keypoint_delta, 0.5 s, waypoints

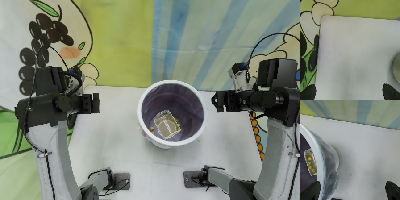R 275 476 249, -10 86 49, 99 4 13, 92. L -239 509 251, -1 87 50, 100 0 2, 92. Camera 820, 0 89 46, 100 0 0

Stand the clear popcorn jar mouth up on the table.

R373490449465497436423487541
